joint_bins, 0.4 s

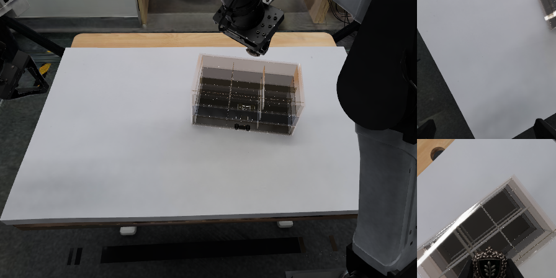R joints 28 118 115 -80 27 73, 407 -184 187, 30 -36 -88, -73 -68 2, 33. L joints -14 76 71 -57 8 13, 303 208 214, 42 -25 -87, -50 -87 0, 95. Camera -51 -58 534, 57 -5 -82, -6 -100 3

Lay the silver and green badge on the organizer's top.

121 124 95 160 127 119 78 128 128 128 128 128 127 255
